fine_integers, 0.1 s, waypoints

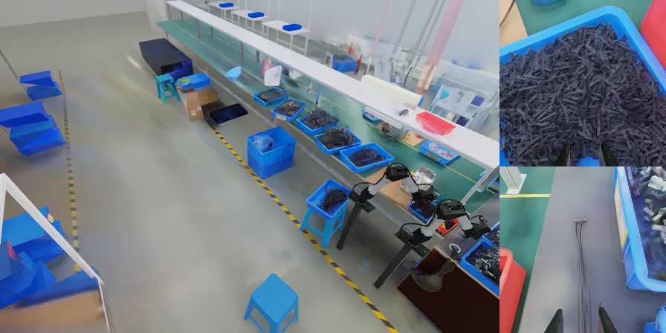R 368 -416 95, 82 1 -57, 0 -100 -1, 25. L 355 -88 33, 60 -24 -77, -42 -91 -4, 21. Camera -1525 -410 1645, 40 62 -67, 84 -54 0
36757,-41588,9491,-27769,135,-14438,2469,35521,-8819,3340,27883,-6303,10228,2096

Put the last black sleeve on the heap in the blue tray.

36802,-41600,9445,-27677,72,-14585,2542,35487,-10326,10223,26965,-5893,11232,2172
